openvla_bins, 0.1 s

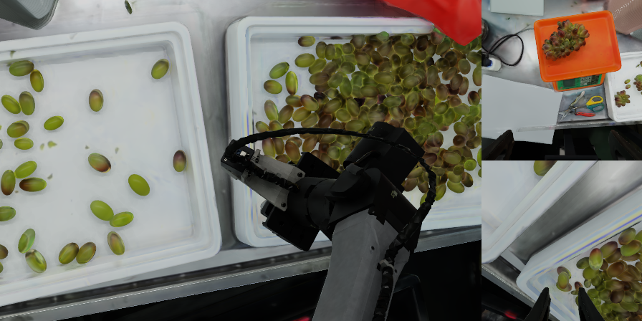R 43 46 1067, -39 -2 92, 48 -85 19, 30. L -534 104 504, -35 -49 80, 93 -5 37, 93. Camera 1054, 39 2 -92

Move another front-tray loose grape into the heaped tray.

117 126 124 127 128 128 84 128 128 128 128 128 128 255
